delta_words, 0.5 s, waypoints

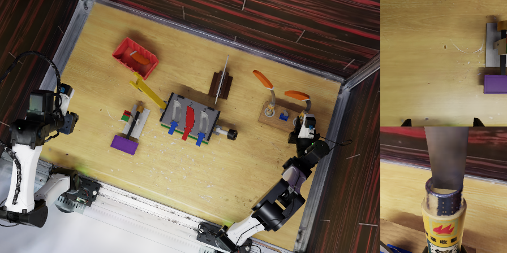R 417 1369 320, 6 33 94, 100 -2 -6, 22. L -401 1206 296, 14 91 39, 94 0 -34, 50. Camera 1469, 0 98 21, 100 0 0

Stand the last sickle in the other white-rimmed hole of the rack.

R left 2 down 19 near 2 tipaway 0 close 22 L right 0 tipaway 0
